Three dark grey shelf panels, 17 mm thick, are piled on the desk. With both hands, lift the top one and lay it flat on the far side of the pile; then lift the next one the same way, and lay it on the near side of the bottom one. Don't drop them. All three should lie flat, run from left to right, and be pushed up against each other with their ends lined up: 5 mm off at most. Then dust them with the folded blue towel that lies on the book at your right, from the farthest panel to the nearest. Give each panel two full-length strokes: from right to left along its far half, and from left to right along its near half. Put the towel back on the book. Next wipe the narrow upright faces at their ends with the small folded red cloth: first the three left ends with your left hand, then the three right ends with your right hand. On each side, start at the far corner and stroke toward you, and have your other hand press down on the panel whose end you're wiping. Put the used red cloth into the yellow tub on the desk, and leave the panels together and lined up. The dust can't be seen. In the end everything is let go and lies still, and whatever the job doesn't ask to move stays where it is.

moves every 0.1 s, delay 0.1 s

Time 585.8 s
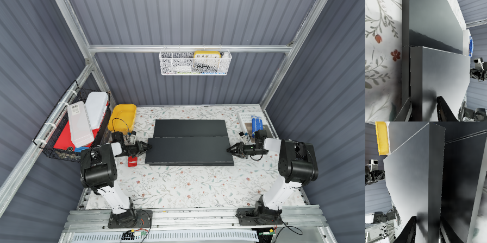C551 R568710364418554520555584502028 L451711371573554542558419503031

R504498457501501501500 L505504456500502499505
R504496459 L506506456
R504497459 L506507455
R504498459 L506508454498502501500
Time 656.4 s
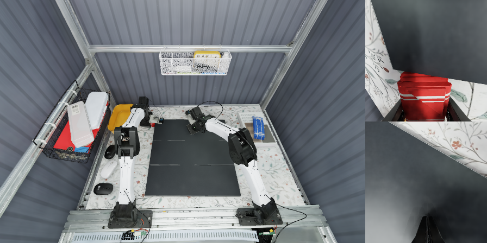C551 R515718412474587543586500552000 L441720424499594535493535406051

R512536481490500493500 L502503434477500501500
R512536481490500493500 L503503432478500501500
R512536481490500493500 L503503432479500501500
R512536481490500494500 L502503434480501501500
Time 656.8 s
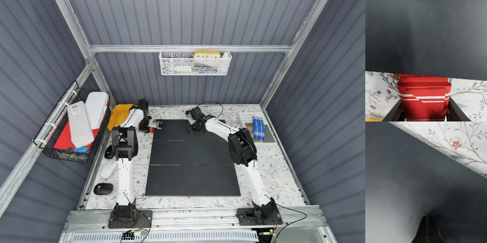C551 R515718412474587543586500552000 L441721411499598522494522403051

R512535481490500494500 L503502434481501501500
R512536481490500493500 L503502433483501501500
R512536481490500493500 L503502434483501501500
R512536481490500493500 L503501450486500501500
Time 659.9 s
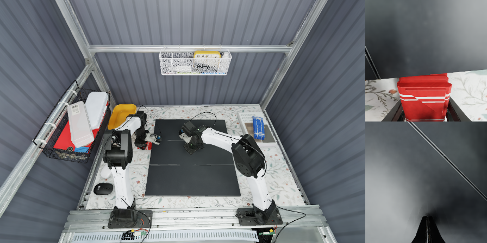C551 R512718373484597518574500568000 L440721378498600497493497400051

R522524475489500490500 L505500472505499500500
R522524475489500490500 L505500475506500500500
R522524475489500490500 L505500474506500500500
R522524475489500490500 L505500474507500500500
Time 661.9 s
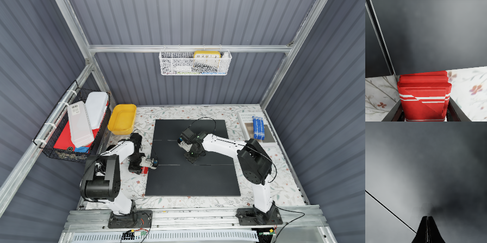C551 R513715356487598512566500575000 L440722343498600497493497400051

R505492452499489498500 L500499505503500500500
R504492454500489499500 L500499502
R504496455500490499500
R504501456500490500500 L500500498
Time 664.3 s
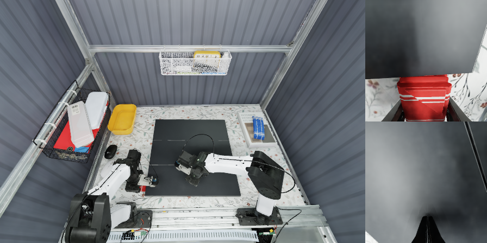C551 R514718329489599507548500588000 L441720317497600496498496400051

R520518489496501492500 L503498479487497499500
R520519489496501492500 L503498482488498499500
R520518489496501492500 L503497484489498499500
R520518489496501492500 L503496486490498499500
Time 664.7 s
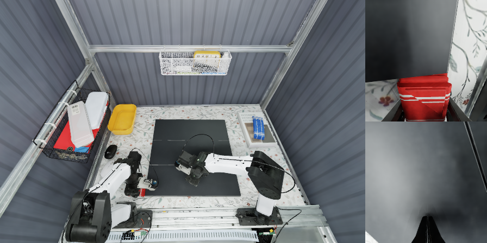C551 R514718329489599507548500588000 L441721312497599485499485401051

R519518489496501492500 L503495487491497499500
R520518489496501492500 L503495488491497499500
R520518489496501492500 L503495490492497499500
R520518489496501492500 L504496493493498499500
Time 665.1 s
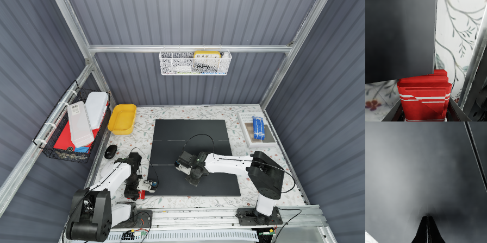C551 R514718329489599507548500588000 L441720308497598479500479402051

R520519489496501492500 L504496495495498499500
R520518489496501492500 L503496497496499499500
R520518489496501492500 L503496498496499499500
R520518489496501492500 L503497498497499499500
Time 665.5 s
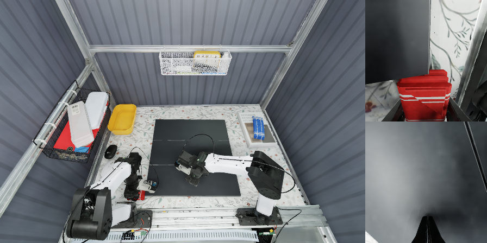C551 R514718329489599507548500588000 L441720307497597477501477403051

R520518489496501492500 L503497498497499499500
R519518489496501492500 L503497498
R520518489496501492500 L503498498
R520518489496501492500 L502499499
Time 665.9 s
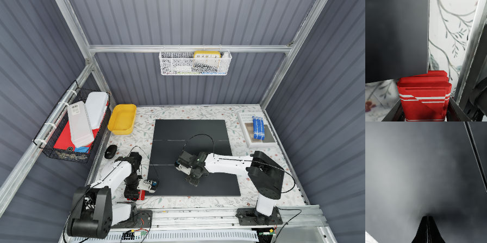C551 R514718329489599507548500588000 L441720307497597475502475403051

R520518489496501492500
R520518489496501492500
R520518489496501492500
R520519489496501492500
R515511491497501495500 L498497501
R510504493498501497500 L494493502
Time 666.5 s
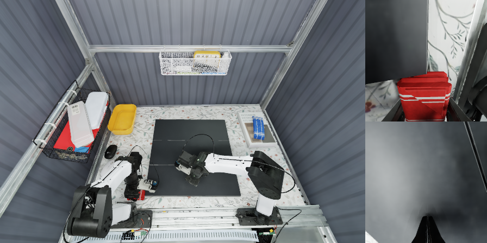C551 R514718329489599507548500588000 L442719307498597474502474403051

R506497496499501499500 L492490504
R502491498500500501500 L490489505
R502480498 L494479504501501501500
R503470498 L498470502500500502500
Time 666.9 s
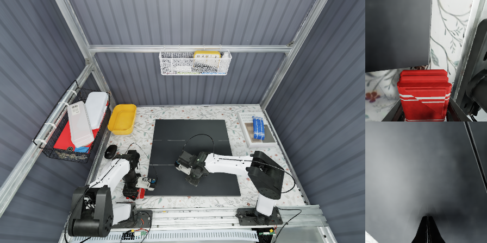C551 R514718328489599506548500588000 L441716308500597474504474403051

R510466500500504501507 L513475504501494503500
R519466501500508501507 L525484503501487503500
R531475501499512499510 L534495503500481504500
R537483503498514498507 L536499506501476504500
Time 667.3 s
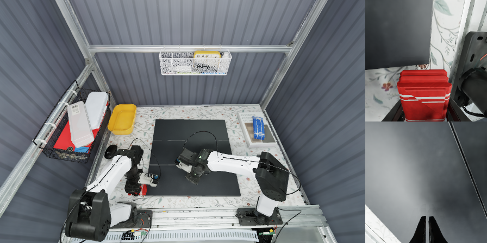C551 R515710329487599507550500586005 L446709310500597476506476403051

R542490502497515497510 L538501511503473505500
R544494500497515497507 L539502515505472504500
R543494499497515497510 L540502519506471504500
R541493500497516498507 L541503522507471504500
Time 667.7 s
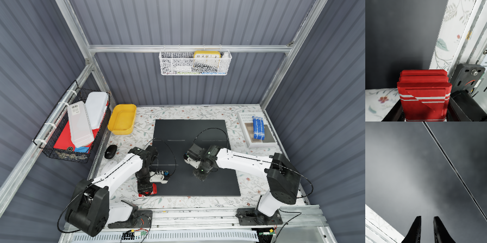C551 R525708331490599507562501578017 L459709311500597474525475407051

R540493500497516498509 L542503523508471503500
R540494499497516498506 L543503523508472503500
R541495498497515498509 L543503523508472503500
R541495498497515498507 L544503523508472503500
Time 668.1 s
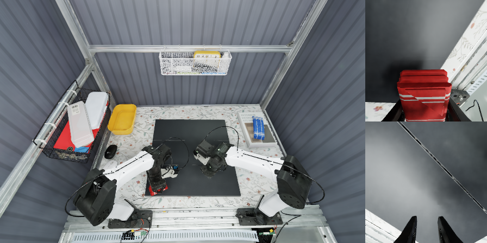C551 R535706333491599507574502568029 L471709314502597477547479414051

R541495498497515497510 L544503523508472502500
R540495498497515497507 L544502523509472502500
R539495497497514497509 L544502524509473502500
R540496496496514498506 L544502524509473502500
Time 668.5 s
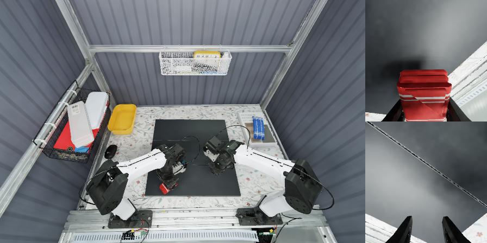C551 R546705336493600507583502556041 L485710317503598480566483427051

R540496495496514498509 L543503524509473502500
R540496495496514498507 L543503524509474503500
R539496494496514497510 L542503525509474503500
R538496494496514497507 L542503525509474503500
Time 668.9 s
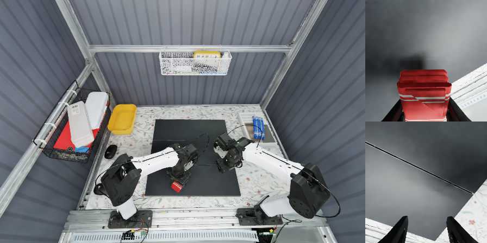C551 R557703338495600506591502542052 L499710320504598483581487443051

R538497493496514497509 L541503525510474503500
R538497493496513498506 L540502525510474504500
R538497492496513498509 L540502525510475504500
R537496492496513498507 L538503524509475505500
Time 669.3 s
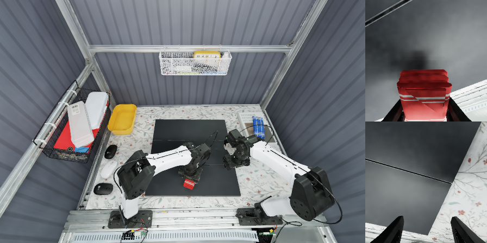C551 R567702340497600504596502526063 L513710324505599486592490463051

R536496492496512498510 L536504523509475506500
R535496492496511498507 L535504522509475506500
R535496493496511498509 L534504522509475507500
R534494494496511498506 L533503522509475507500
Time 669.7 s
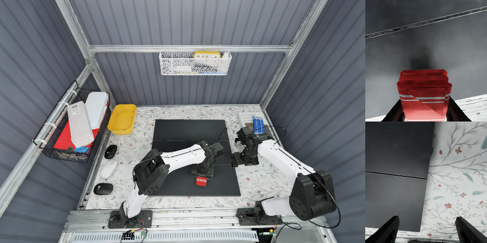C551 R578701341498600502599501510075 L528710328505599490598493483051

R523494493497507498500 L519510519508481506500
R512495493498503499500 L504518514507488506500
R504496493 L493523512506493506500
R504496493 L493526512506496504500
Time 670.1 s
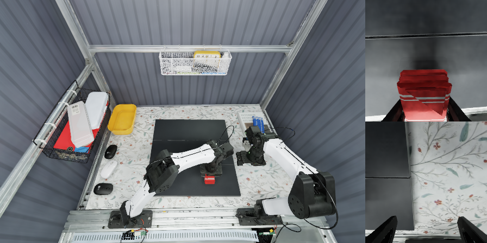C551 R585701341499600501600501501079 L536711330504600492600496499051

R504496493 L496523513507497503500
R503497494 L498517514507498503500
R502497495 L500511515508499501500
R502497497 L500509515508499501500
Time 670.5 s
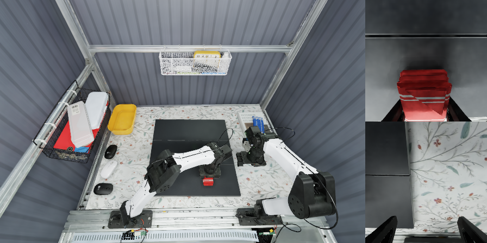C551 R585701340499600499600501502079 L534715329502600491600498501051

R502497498 L499508515508499501527
R502498499 L498508515508499502527
L497507513506499502517
L498505509505499502500
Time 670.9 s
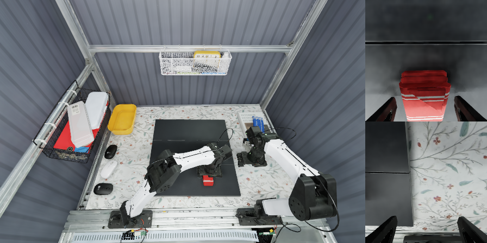C551 R585700339499600499600501502079 L535716331502600495600498502077

L498504505503500502500
L498503502
L498492501
L499482499
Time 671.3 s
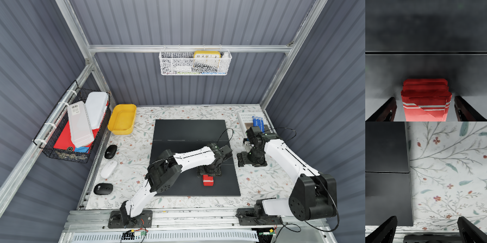C551 R585700339499600499600501502079 L534717333501600499600499502077

L499472498
L501464499
R495501500 L498460505501501499500
R491501500 L495459510502502499500
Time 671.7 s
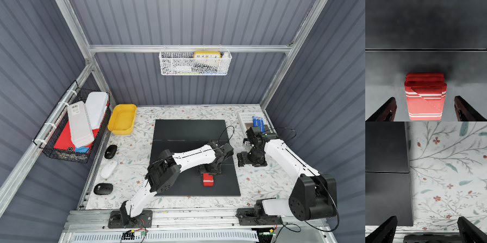C551 R585700339499600499600501502079 L535713333500600499600500502077

R487501499 L490470521504505499494
R484502499 L486480533506507498494
R484502499 L484488541508509497488
R485502499 L487489544510511496490
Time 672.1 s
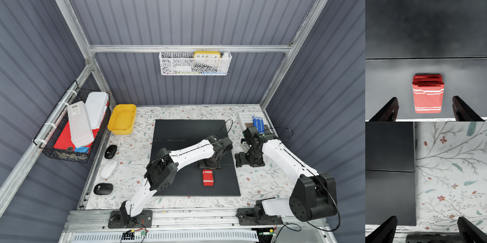C551 R582700339499600499600501504079 L532708340500600502600500500070

R483502499 L491490544511513495488
R482503500 L494488544512514494491
R479503500 L495488545513514494488
R477503500 L495488546513513494492
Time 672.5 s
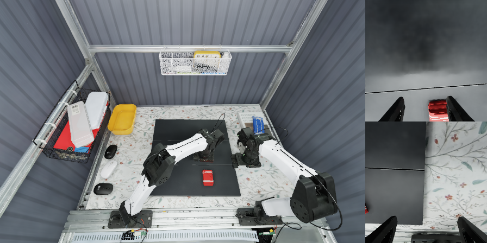C551 R577700338499600499600501505079 L527710353501600509600500492054

R474504500 L495487547513513494489
R472505501501503500500 L496487548513513494492
R469505501500503500500 L496489548513513494489
R466505501501504500500 L496491547513514495493
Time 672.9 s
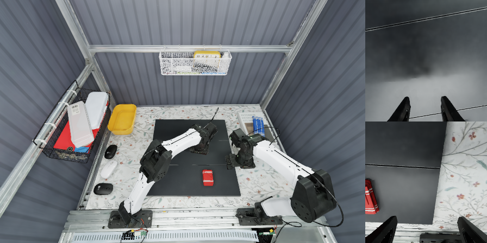C551 R569700336499600499600501506079 L523710367505598519599498483040

R465505501501504500500 L496494547513514495489
R464506500501505500500 L497496547513514495492
R465506500500505499500 L497499547513514496489
R465506500501505499500 L497501548512514496493
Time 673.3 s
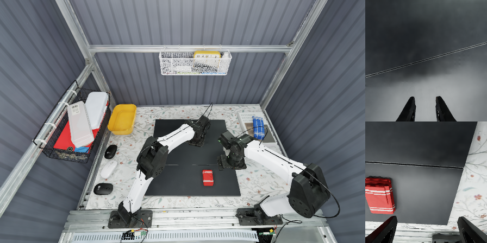C551 R558701335499600499600501506079 L519710381511595528596497474027

R465506500501505499500 L498501547512514496489
R465506499501504499500 L499499548512514495492
R476505501501504499500 L506492536510512494495
R479506501501504499500 L509487535511511493494
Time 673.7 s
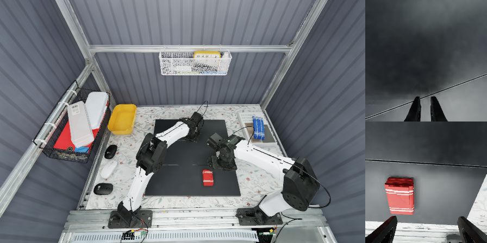C551 R547701334499600499600501506079 L514715393512593534594500466014

R481505501501504499500 L511485534511511493495
R478506500501503499500 L510486535511511493500
R483506500 L511487527509509493500
R486506501 L508488525508508494495
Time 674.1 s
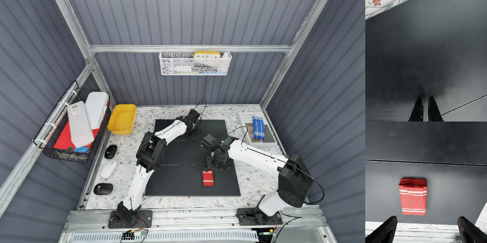C551 R542702334498600499600502505079 L513715401516591539591502460008

R488505501 L509486523507507494495
R487505501 L511486523507507493500
R489506500 L510486521507507493500
R490506500 L509487519507507494500
